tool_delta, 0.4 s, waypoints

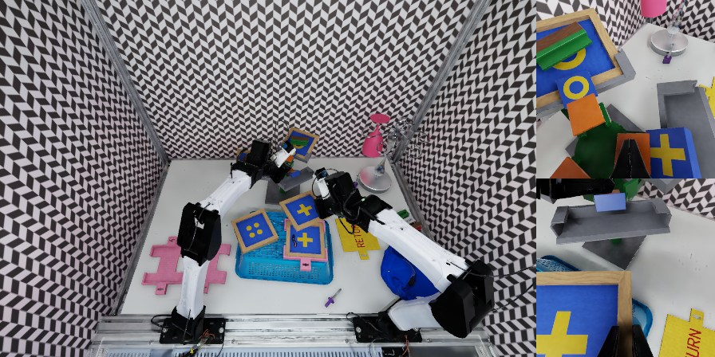R 168 697 461, -25 74 63, 92 -3 40, 12. L 68 710 622, 69 55 48, 57 2 -82, 0. Camera 905, -1 78 63, 100 1 0

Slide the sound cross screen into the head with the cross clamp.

R534540500510496492488 L492503504499497499500
